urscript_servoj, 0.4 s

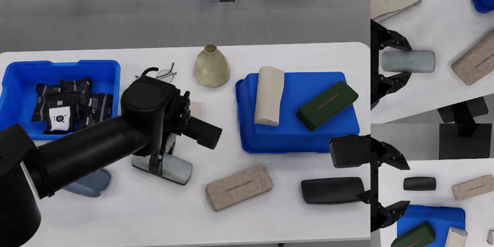R joints -46 -83 65 -125 4 39 63, 363 -371 143, 9 1 -100, 100 3 9, 83. L joints -63 13 -86 -67 -18 32 -83, 447 57 29, -18 7 -98, -90 38 19, 62. Camera 136 7 852, 46 -1 -89, -3 -100 0
servoj([-0.8041, -1.4563, 1.1383, -2.1832, 0.0686, 0.6889, 1.1080]) # right
rq_move(51) # right
servoj([-1.1003, 0.2337, -1.5019, -1.1749, -0.3105, 0.5519, -1.4474]) # left
rq_move(102) # left

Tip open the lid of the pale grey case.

rq_move(52) # right
servoj([-1.0554, 0.3635, -1.4879, -1.4410, -0.3721, 0.6803, -1.3479]) # left
rq_move(118) # left
